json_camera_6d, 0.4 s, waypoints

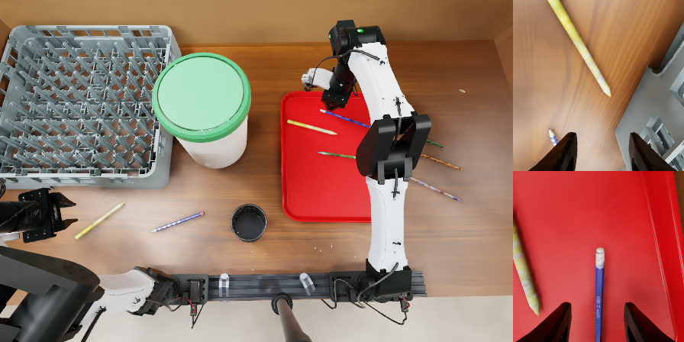R 221 -199 820, 2 30 95, 37 -89 27, 35. L -434 98 651, 16 9 98, -26 -96 13, 34. Camera 785, 0 -31 -95
{"right": {"position": [0.221, -0.199, 0.820], "rotation": [-0.928, -0.351, 0.125, 0.372, -0.887, 0.272], "gripper": 0.035}, "left": {"position": [-0.434, 0.098, 0.651], "rotation": [-0.954, 0.271, 0.125, -0.255, -0.958, 0.132], "gripper": 0.034}}

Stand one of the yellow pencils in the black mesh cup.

{"right": {"position": [0.221, -0.199, 0.818], "rotation": [-0.929, -0.350, 0.123, 0.371, -0.887, 0.275], "gripper": 0.035}, "left": {"position": [-0.482, 0.166, 0.705], "rotation": [-0.740, 0.664, 0.111, -0.627, -0.740, 0.246], "gripper": 0.035}}
